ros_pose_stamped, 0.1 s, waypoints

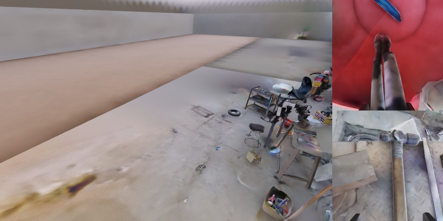R 401 -249 947, 69 7 -72, 33 -92 22, 59. L -101 533 399, 27 -3 -96, 66 -72 21, 34. Camera 933 -3725 2513, -70 52 -49, 59 80 0
right_pose: {position: {x: 0.4012, y: -0.2492, z: 0.9470}, orientation: {x: 0.907, y: 0.196, z: 0.369, w: 0.040}}
right_gripper: {position: 0.0595}
left_pose: {position: {x: -0.1015, y: 0.5334, z: 0.3994}, orientation: {x: 0.920, y: 0.367, z: 0.122, w: 0.066}}
left_gripper: {position: 0.0336}

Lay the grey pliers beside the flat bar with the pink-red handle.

right_pose: {position: {x: 0.2900, y: -0.2517, z: 0.9238}, orientation: {x: 0.929, y: 0.213, z: 0.292, w: 0.075}}
right_gripper: {position: 0.0603}
left_pose: {position: {x: -0.1023, y: 0.5386, z: 0.4017}, orientation: {x: 0.922, y: 0.364, z: 0.120, w: 0.049}}
left_gripper: {position: 0.0000}
